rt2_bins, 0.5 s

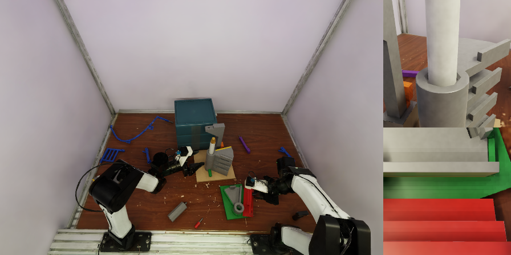R 184 -254 62, 9 42 -90, 98 -22 -1, 17. L 314 9 149, 38 -92 -3, -92 -38 1, 63. Camera -110 35 874, 64 1 -77, 2 -100 0

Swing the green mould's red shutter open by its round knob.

0 128 128 128 128 128 128 221 128 128 128 128 128 128 90
